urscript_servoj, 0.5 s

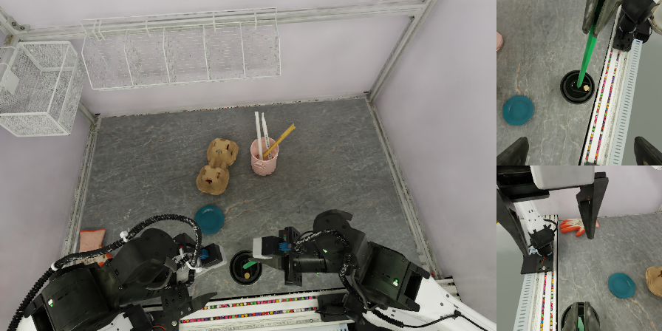R joints 53 53 62 -36 -27 -13, 121 -26 330, 12 91 -40, 99 -14 -2, 6. L joints -56 63 86 -77 13 13, 104 79 315, 11 -59 -80, -96 -26 6, 90. Camera 54 -17 895, 43 -2 -90, -9 -100 -2
servoj([0.9170, 0.9260, 1.0846, -0.6278, -0.4691, -0.2217]) # right
rq_move(239) # right
servoj([-0.9838, 1.0979, 1.4972, -1.3456, 0.2296, 0.2303]) # left
rq_move(4) # left

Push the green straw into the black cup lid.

servoj([1.0333, 0.8809, 1.0685, -0.5387, -0.4622, -0.2519]) # right
rq_move(241) # right
